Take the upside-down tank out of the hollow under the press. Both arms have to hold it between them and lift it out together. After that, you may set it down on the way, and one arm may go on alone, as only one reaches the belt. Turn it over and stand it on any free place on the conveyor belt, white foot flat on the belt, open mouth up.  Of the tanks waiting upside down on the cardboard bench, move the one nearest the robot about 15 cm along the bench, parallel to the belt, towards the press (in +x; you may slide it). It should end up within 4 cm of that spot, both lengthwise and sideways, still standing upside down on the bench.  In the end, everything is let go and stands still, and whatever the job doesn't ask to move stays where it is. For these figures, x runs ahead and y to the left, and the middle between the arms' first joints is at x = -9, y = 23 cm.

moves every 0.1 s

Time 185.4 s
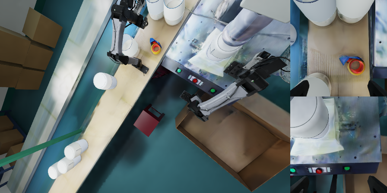C606 R592676282527589537581499441092 L446676382524590537582501443092

R502505502501504503500 L510504498498499498500
R505510504502508505500 L520508497496499495500
R507516508503513509500 L532514495494498492491
R510521511504517511500 L540517495493497490491
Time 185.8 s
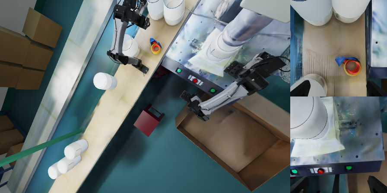C606 R592678282526590535578502438092 L450678381526590535582499443088

R511522513505520513500 L545517495491496488490
R511521514506521513500 L548515495491496487495
R510519514507521513500 L549514495490495486492
R510518514507521513500 L549514493490495486495
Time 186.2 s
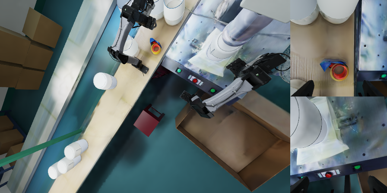C606 R595685286522592533566511425092 L462684380532590528582488445077

R510518514507521514500 L549514493490495486492
R510519514506521515500 L550514493489496485495
R509520513506521515500 L550513493489496485492
R508520513505521515500 L551513493488496486495
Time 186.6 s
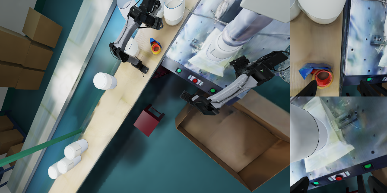C606 R598691290515593532546522414092 L477690378542589521582473450066

R508519513505521516500 L552512491488497486492
R508518513505521516500 L552512491488497486494
R508518513505521516500 L551513490487497486492
R507517513505521516500 L551512490487497486495
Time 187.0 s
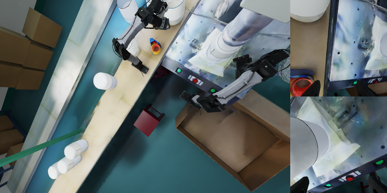C606 R601697293508594532526529408092 L491695376550586513581460456056

R506516513504520516500 L551512490486498486492
R506516513504520517500 L552512490486498486494
R506515513504520517500 L552511489486498487492
R506512514504520517500 L552511488486499487495
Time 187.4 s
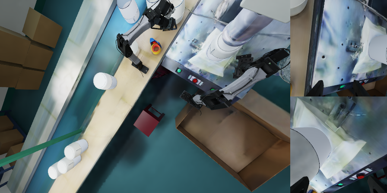C606 R602703296500595532504532405092 L504700374557582505577448464046

R507510515504520517500 L552510487486499487492
R507508515504520517500 L551509488485499487494
R507508515504519517500 L551509488485499487492
R505508514504519517500 L552508488485499487494
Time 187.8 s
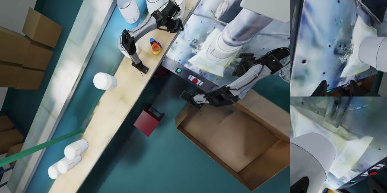C606 R604708300491594533483532407092 L517706372564577497573438473036

R505507515504519518500 L553506487485500486492
R504507515504519518500 L554503487485500486494
R505507515503519519500 L555500488485500485492
R503508514503518520500 L556497489485501485494
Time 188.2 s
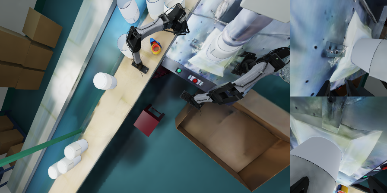C606 R606712303483591537464529411092 L530713370569571488570430485025

R503507515503518520500 L557493489485501484492
R502507514503518521500 L557491489486501484494
R502506515503518521500 L557491487485501484492
R502506515502518522500 L557492487485502485494
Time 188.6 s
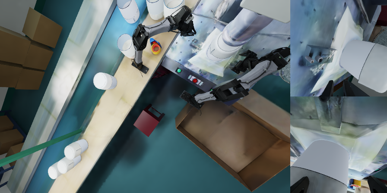C606 R608716307475587541446523419092 L544717368576562481563422497015

R501506515502517522500 L556493487484502485493
R500505514502516522500 L553493487485502486495
R498502509502513518500 L540490489488503488500
R498501508501512517500 L535488489489503488500
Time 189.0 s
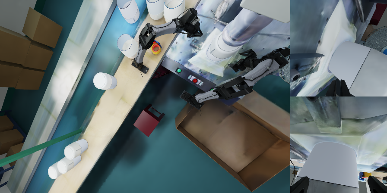C606 R609719311467583546434515427092 L556721366581553475557418508008

R498500507501511516500 L532486490491503489500
R499501507501510515500 L532488490491503489500
R498502506501509515500 L529490489492504491500
R498500504501507512500 L523491489494504492500
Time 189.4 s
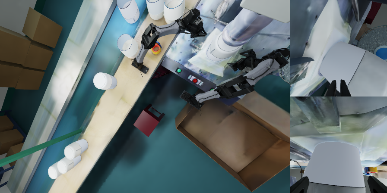C606 R609720313464579549428509432092 L563721365584547472552416515008

R498499504501506511500 L520490491495504493492
R499498504501506510500 L518489492496504493492
R499499504501506510500 L518490492496504493500
R499500503500506510500 L518492491496504493500
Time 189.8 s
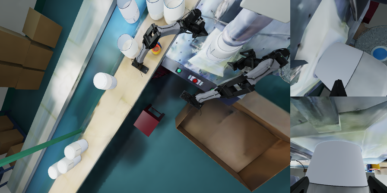C606 R609720313462578550425506434092 L566721365585544471550415518000

R499500503500506510500 L518493490496504494500
R500500503501505510500 L517493490496505494500
R500499503501505509500 L514491490497505494500
R500499502501504507500 L511490491498505494500
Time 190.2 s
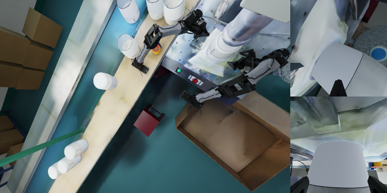C606 R609721314461576551423503436092 L569722365586542469549415520000

R499498501500503507500 L509491492499504495500
R498498501500503506500 L509491492499504495500
R498498500500503506500 L508492492499504495500
R497499500500503507500 L508492492500504495500
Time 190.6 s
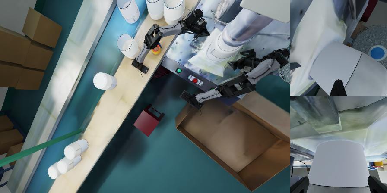C606 R610721315461576552422503437092 L569721364586540468547414521000

R498499500500502506500 L507494493500504496500
R498499499500501505500 L505495495500503497500
R496499498499500504500 L502497498
R495499497499500503500
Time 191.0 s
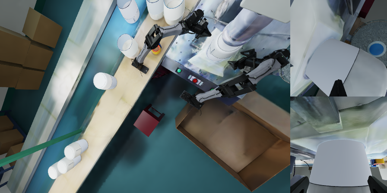C606 R610721315459574553421501438092 L571719362586537465545413519000

R496499498
R497500498 L499501502
R498500499 L499501502
L499501502
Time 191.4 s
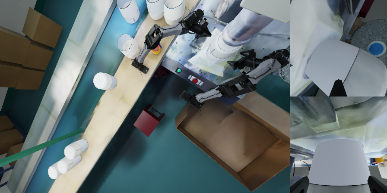C606 R609720315458574553421499438092 L571719362586537465545413519000

L499501502
L499502502
L499501502
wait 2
R497500503 L503503496
R494500507 L506504492
R491500511 L508505489
R489500514 L511504486
R488499517 L513502484
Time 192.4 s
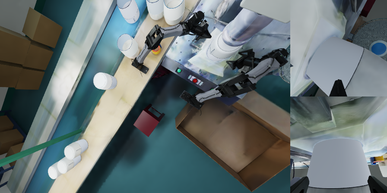C606 R607721316456574552421495439092 L572721359585537463546414520000

R489497519502499497500 L515499486
R492496518503500496500 L514498489502497499500
R493495518503500496500 L514498491502497499500
R493493516505499496500 L511496490501498499500
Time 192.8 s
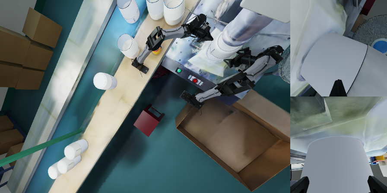C606 R604723319455574550421493439092 L575721354585537463546413519000

R494491515506499496500 L508494489501500498500
R495491514507498497500 L506494489
R493490513507498497500 L505492487501501498500
R492489513507497497500 L506491484501502497500
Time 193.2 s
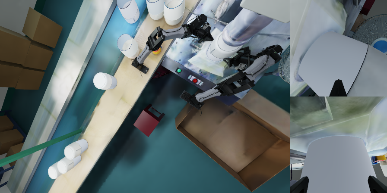C606 R604723320455573551420493440092 L576721354585537463546413519000

R491490514508497497500 L506490482501503497500
R490489515508497498500 L506489479501504497500
R489489516509496498500 L506488476500504496500
R489489516509496498500 L506488476500505496500
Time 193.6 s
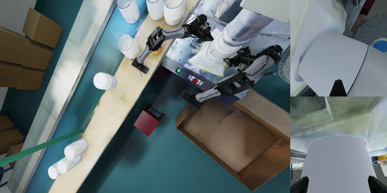C606 R603723320455573552420494440092 L576721354585537463546413520000

R489489516509496498500 L506488476500505496500
R489489516509496498500 L506488476501505496500
R489489516508496498500 L506488476501505496500
R489489516508496498500 L506488476501505496500
R489489516508496498500 L506488477501505496500
R489489516508496498500 L506488477501505496500
R489489516508496498500 L506488477501505496500
R489489516508496498500 L506488477501505496500
R488484516509498498500 L507479478502505493500
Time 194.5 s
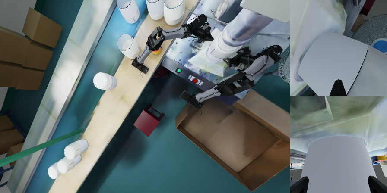C606 R603723320456573552420494440092 L576721354585537463546414520000

R487479516510500498500 L509471478503505490500
R486472516511502498500 L510462478504506487500
R485466516511503498500 L511452479504506484500
R485458516511505498500 L512445479506507480500
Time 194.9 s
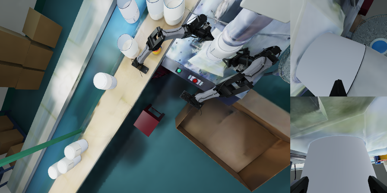C606 R603723319458573553417493445092 L577720354586535464544412519000

R485450516512507497500 L513438479507507478500
R485445517513507496500 L512434479507507476500
R485444518514506496500 L511432479508507476500
R485448520514503496500 L509434478507508478500
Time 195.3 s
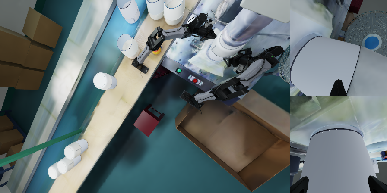C606 R601714318465574557411494454092 L579714355590527465534407515000

R485454520513501496500 L507436477507508479500
R484463518513499497500 L503439473506508482500
R483468516513497497500 L499442470505508484500
R482471514513495497500 L495444466504509487500
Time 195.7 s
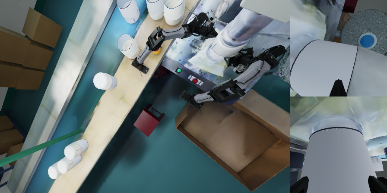C606 R600710317468574559409493459092 L580711355591523466529405513000

R481471512513493496500 L492444463503509488500
R477471508514491496500 L485443457502510491500
R479471510514491496500 L486443458502509490500
R477470507515491496500 L483442455501510492500
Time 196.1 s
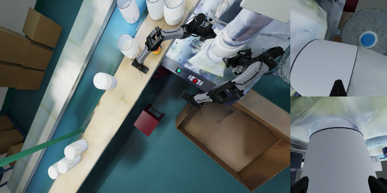C606 R598710315468574559409493458092 L577710353591524465531406514000

R481471510515491496500 L487445458501510491500
R475471505516489497500 L479449451499511496500
R471470501517487498500 L471452445496512500500
R472471502516488499500 L474456448496511500500
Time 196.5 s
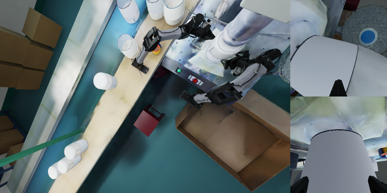C606 R595710312465574557411493455092 L573706349590527464534407515000

R468469502518487500500 L469458447494512503500
R464468503519486500500 L465462448493512506500
R457468502521484502500 L455471447490513512500
R453466502521483503500 L450474448488513514500
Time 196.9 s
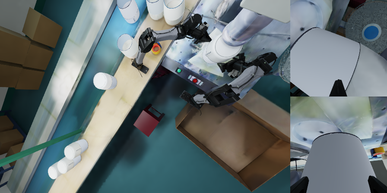C606 R589710308460573556414493449092 L565701343586532461542411520000

R449465505523483504500 L447478452487513516500
R448466507523484505500 L447483457486512517500
R455466510522486505500 L457486463488511514500
R457465514522487505500 L460489469489510512500
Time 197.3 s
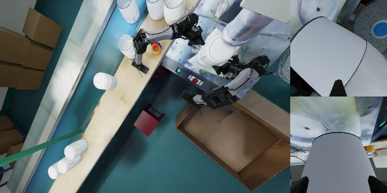C606 R581710305454569556419493442092 L554699337579540454555421526000

R458465516522487506500 L463491473490509510500
R457464517523488506500 L463492476490508510500
R459463517523489506500 L465491477491508509500
R464462518523490506500 L472491479492507506500
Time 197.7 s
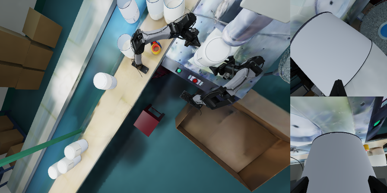C606 R576711305450567554422491438092 L548699336575544450562428529000

R467461519524491506500 L474491481494507505500
R468462519524491506500 L476492482494506504500
R467462519524491506500 L476492483494506504500
R468461519524491505500 L476491483495506503500
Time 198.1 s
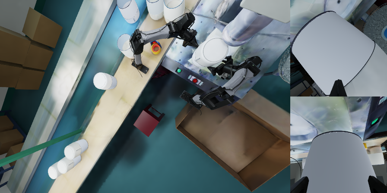C606 R573711305447566554423490437092 L544700335572547449566432531000

R468461520524491505500 L477490484495506502500
R469461519524492505500 L478490484495506501500
R471462518523492505500 L482489484496506500500
R473462518522493506500 L485488484497506499500
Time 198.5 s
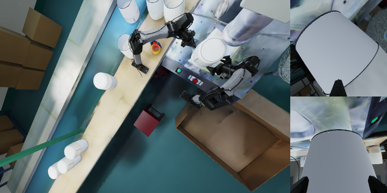C606 R571710305446564555424492435092 L542701335571548448569435533000

R475462518522493506500 L488487484497506498500
R476463517521493506500 L488486484498506497500
R476463517521493505500 L489486483498507497500
R476463517521493505500 L489485483498507497500
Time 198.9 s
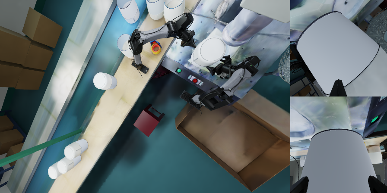C606 R571710305446564555424492435092 L541701335570548448569436534000

R476463517521493505500 L489485483498507497500
R476463517521493505500 L489485483498507496500
R476463517521494505500 L490484483498507496500
R477463517521494505500 L490484483498507496500
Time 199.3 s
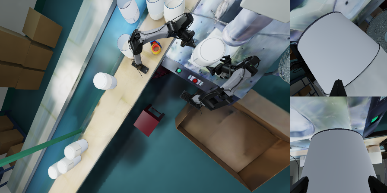C606 R571710305446564555424492435092 L541701335570549448570436534000

R468463518524492506500 L480485485496507498500
R459463520527491506500 L471486487495506501500
R449462523532489505500 L460488490494506503500
R444459524536488503500 L455488492493506503500
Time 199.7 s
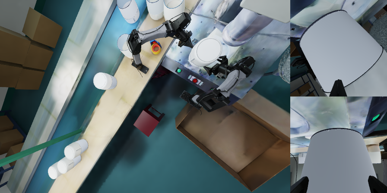C606 R567711306446561557425495434092 L536702336568550446572440535000

R447457526540486500500 L457488495494506502500
R450456526542485498500 L461490496495506501500
R455457525543484495500 L466491496496506500500
R457457524544482494500 L468491495496506499500
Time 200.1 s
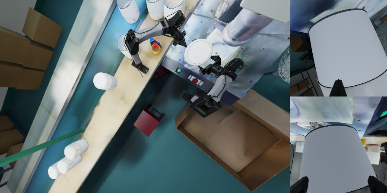C606 R556712310447553567427512432092 L525703339564553444577448538000

R460455523545481491500 L471489494496506497500
R461453523546480489500 L473486493496506496500
R462452521547479487500 L474485492496506494500
R462451520547478485500 L476484492496507493500
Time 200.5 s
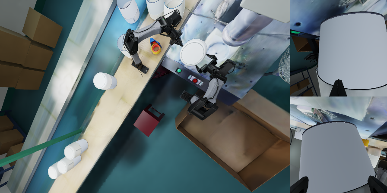C606 R552712314449544574433533434092 L519706342562555444578451538000

R462451518547477483500 L477483492496507493500
R463451517547477482500 L478482492496507492500
R462451515547476481500 L479482491496507492500
R462452514547476480500 L480482490495507491500
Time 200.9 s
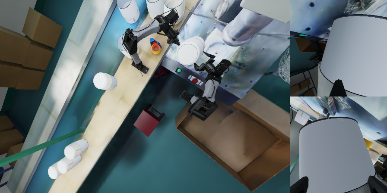C606 R548711319449533579443556440092 L514708345561557444579451537000

R462455513547476479500 L480481489495507491500
R462459512546475478500 L481481488494507491500
R463460510546476477500 L481480486493507490500
R463459508546476475500 L483479486493507489500
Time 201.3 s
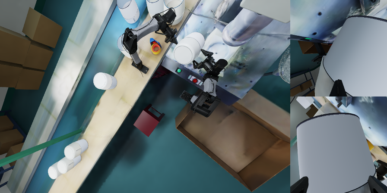C606 R545710323445522581456575450092 L510709349561557445579450536000

R463460506546476475500 L483479485494508487500
R463461505546476474500 L484477484495509486500
R464464504545477474500 L485477484497511484500
R464465503544478474500 L486476483498512482500
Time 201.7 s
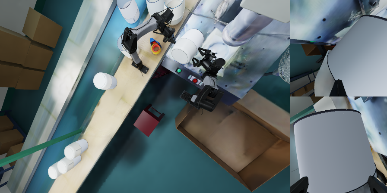C606 R542709327440513579474590465092 L506711351560558445579446530000

R465466503544478474500 L488476484501514479500
R465468503543478473500 L489476484502515476500
R467469504543479473500 L490475485504517474500
R468470503542480473500 L491475485504517473500
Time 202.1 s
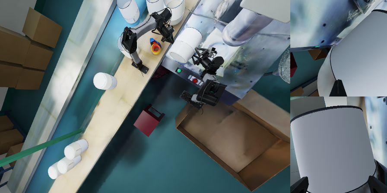C606 R539708329433506574493599485092 L503711353560558445575435514000

R469472503542481474500 L492475484505518472500
R471475503541483474500 L494476484505518471500
R473477503541484474500 L494477483504518471500
R474479503540485474500 L495478482504518472500
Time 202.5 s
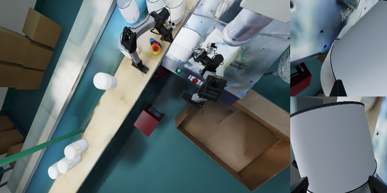C606 R536707331426502568511599509092 L501711354561558446563423490000

R475481504540486475500 L495479482503517472500
R476483504539487475500 L495481482503517472500
R477484505539488476500 L496482481503517472500
R479484505539489476500 L497482481503517472500
